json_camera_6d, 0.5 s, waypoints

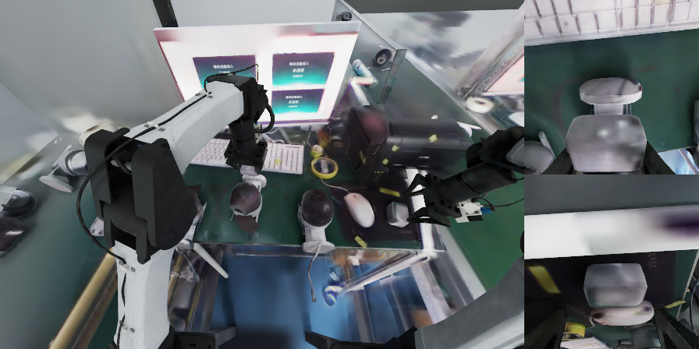R 414 90 512, -28 51 81, -34 74 -58, 83. L -37 -15 543, 6 59 81, 97 15 -18, 54. Camera 521, -3 -62 -79
{"right": {"position": [0.414, 0.090, 0.512], "rotation": [0.896, 0.443, 0.037, -0.341, 0.738, -0.582], "gripper": 0.083}, "left": {"position": [-0.037, -0.015, 0.543], "rotation": [0.228, -0.796, 0.561, 0.972, 0.151, -0.182], "gripper": 0.054}}

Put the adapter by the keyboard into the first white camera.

{"right": {"position": [0.414, 0.090, 0.512], "rotation": [0.896, 0.442, 0.036, -0.340, 0.738, -0.582], "gripper": 0.082}, "left": {"position": [-0.034, -0.010, 0.544], "rotation": [0.230, -0.796, 0.560, 0.972, 0.163, -0.169], "gripper": 0.012}}
